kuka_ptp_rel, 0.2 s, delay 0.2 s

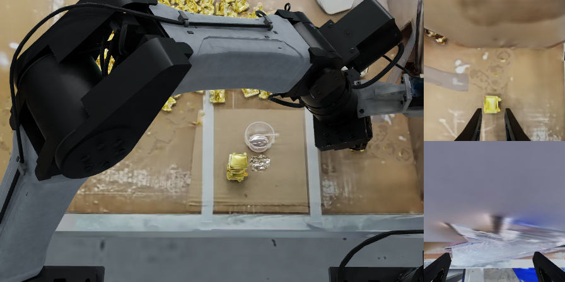R joints -97 93 82 -87 -55 -103, 105 -529 240, 83 -2 -56, -1 -100 4, 94. L joints -58 124 85 -27 15 29, 222 -195 34, -1 -48 -88, -100 2 1, 28. Camera -114 0 721, 43 1 -90, 1 -100 -1

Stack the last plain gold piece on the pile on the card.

R: GRIP(94.6)
L: PTP_REL {A1 -0.02, A2 0.32, A3 -1.15, A4 1.84, A5 -0.10, A6 -0.44}
L: GRIP(27.5)
